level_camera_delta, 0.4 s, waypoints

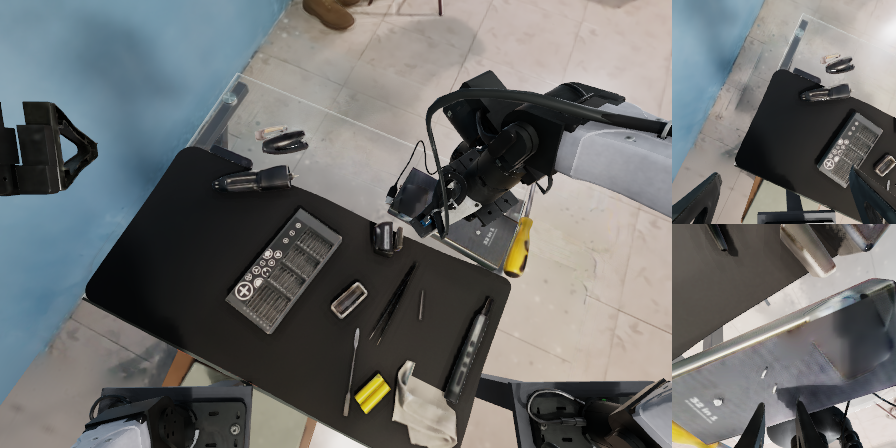R 210 532 212, -3 100 4, -57 -4 82, 20. L -265 270 159, 1 87 48, 100 -1 -1, 92. Camera 587, 1 95 32, 100 -2 0

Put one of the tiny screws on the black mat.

R503521495496500497499 L500500500
